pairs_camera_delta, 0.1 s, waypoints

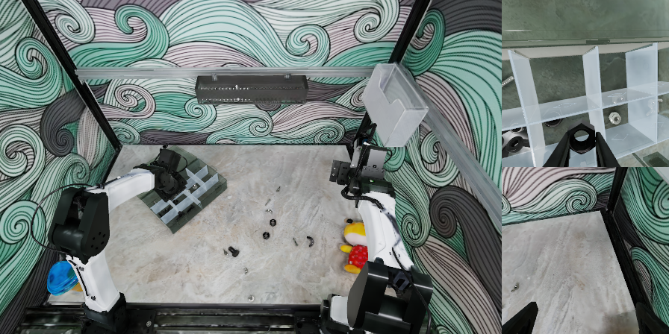R 325 12 799, 16 -17 97, 98 16 -14, 92. L -286 93 961, -1 28 96, 72 -67 20, 24. Camera 866, -1 -64 -76

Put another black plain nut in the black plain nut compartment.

R: position x=+0 y=+0 z=-1 rotation rx=+0.4 ry=+0.0 rz=-0.2 | L: position x=+1 y=+11 z=+15 rotation rx=-1.0 ry=-0.2 rz=+0.4 grip=-24
